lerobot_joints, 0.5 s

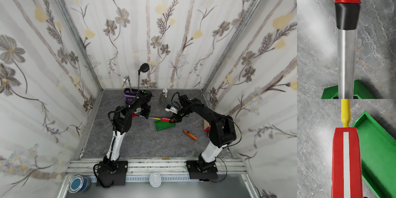R joints 16 101 77 -61 -37 -43, 293 -115 127, -12 60 -79, 84 -36 -40, 27. L joints -28 131 114 -77 16 -100, 353 70 80, -19 -19 -96, 93 -34 -12, 12. Camera -112 73 897, 63 -2 -78, -1 -100 1
{"right_j1.pos": 15.5, "right_j2.pos": 101.0, "right_j3.pos": 76.8, "right_j4.pos": -60.9, "right_j5.pos": -37.2, "right_j6.pos": -42.7, "right_grip.pos": 28, "left_j1.pos": -28.3, "left_j2.pos": 130.5, "left_j3.pos": 113.6, "left_j4.pos": -76.8, "left_j5.pos": 16.0, "left_j6.pos": -99.5, "left_grip.pos": 12}

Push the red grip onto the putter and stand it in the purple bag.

{"right_j1.pos": 18.3, "right_j2.pos": 103.4, "right_j3.pos": 79.2, "right_j4.pos": -58.5, "right_j5.pos": -36.5, "right_j6.pos": -38.9, "right_grip.pos": 0, "left_j1.pos": -28.3, "left_j2.pos": 130.5, "left_j3.pos": 113.6, "left_j4.pos": -76.6, "left_j5.pos": 16.2, "left_j6.pos": -99.6, "left_grip.pos": 0}
